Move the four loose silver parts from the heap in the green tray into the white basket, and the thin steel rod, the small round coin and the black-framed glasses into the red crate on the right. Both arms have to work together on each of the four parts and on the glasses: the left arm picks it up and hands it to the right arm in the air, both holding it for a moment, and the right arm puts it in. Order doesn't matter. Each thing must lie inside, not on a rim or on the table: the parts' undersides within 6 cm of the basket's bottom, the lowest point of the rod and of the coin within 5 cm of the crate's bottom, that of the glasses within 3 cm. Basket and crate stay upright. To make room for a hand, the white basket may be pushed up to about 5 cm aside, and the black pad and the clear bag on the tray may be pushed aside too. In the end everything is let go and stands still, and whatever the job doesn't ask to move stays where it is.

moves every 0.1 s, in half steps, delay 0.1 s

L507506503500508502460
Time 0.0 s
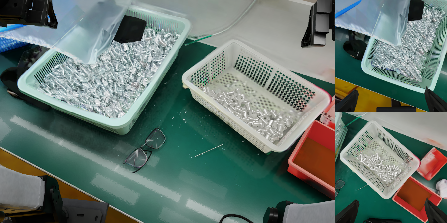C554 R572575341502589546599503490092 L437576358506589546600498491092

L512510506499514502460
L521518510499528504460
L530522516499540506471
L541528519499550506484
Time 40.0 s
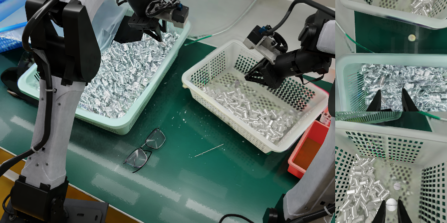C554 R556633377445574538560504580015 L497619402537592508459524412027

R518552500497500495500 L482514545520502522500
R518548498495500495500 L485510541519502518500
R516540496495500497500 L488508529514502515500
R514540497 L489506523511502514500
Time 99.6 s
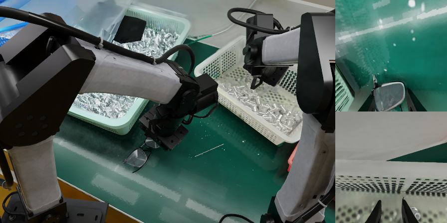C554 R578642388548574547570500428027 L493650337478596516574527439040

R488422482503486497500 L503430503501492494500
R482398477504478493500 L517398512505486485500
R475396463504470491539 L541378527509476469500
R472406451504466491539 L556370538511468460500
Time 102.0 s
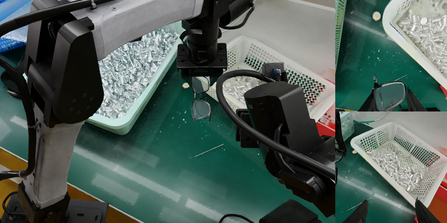C554 R547610329514560578599486493065 L520617355509599508600492495040

R437464484515508503500 L505470511504496491500
R435462484516510507500 L505470511504496491500
R431462487516510509500 L505470511504498491500
R450466497515512513500 L502474508503498493500
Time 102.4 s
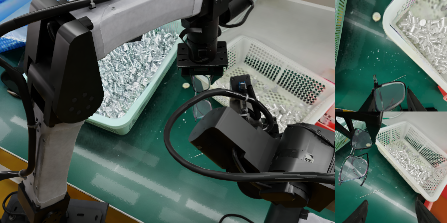C554 R535609323512560579598479501065 L521616356510599508599490497040

R453474509514512515500 L499482504
R455482517511510512500 L500486502
R453484517508504506500 L500490500
R456488514505502503500 L500492500
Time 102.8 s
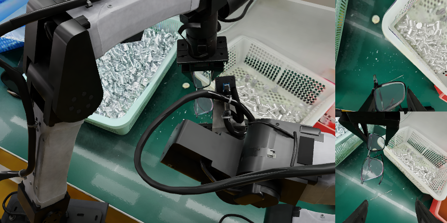C554 R528608323513557581598483497065 L521614357512599509599488497040

R464488513 L498494500
R469488516 L498494500
R474490518 L498494500
R475492518 L500494500
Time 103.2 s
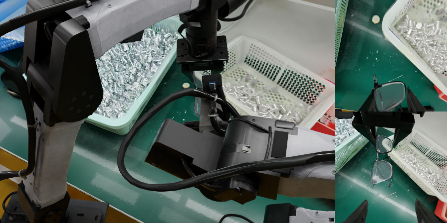C554 R524608324512556582599484497065 L521614357512599509599488498040

R478494520 L500496500
R478494521 L500496500
R482494521 L500496498
R487494515 L500496498
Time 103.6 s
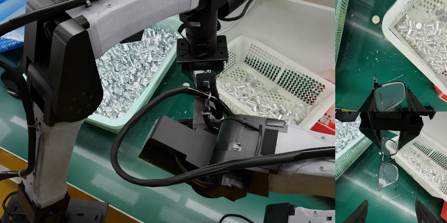C554 R521608326511556582599486496065 L521613357512599509599488498040

R489492513 L500496498
R490492511
R490492511
R490492511
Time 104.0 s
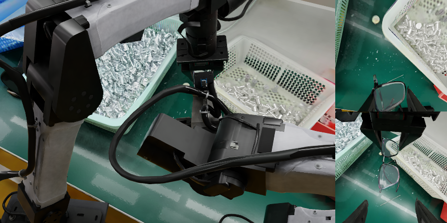C554 R521608326512556582599485496065 L521613357512599509599488498040

R490492511
R492494508
R495498503
hold
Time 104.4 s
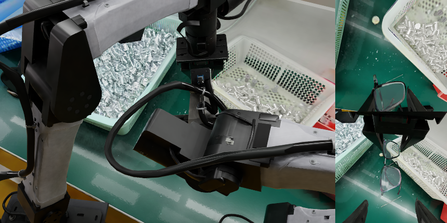C554 R520607327512556582599484496065 L521613357513599509599488498040

hold
hold
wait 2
R504510516499498502500
R507520531495496503500
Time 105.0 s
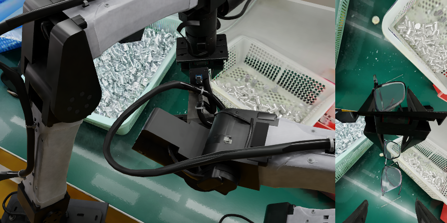C554 R519607328512555583599485496065 L521613357513599509599488498040

R513528522491494496500
R517540510487490487500
R511542510489490490500
R511542512490492492500
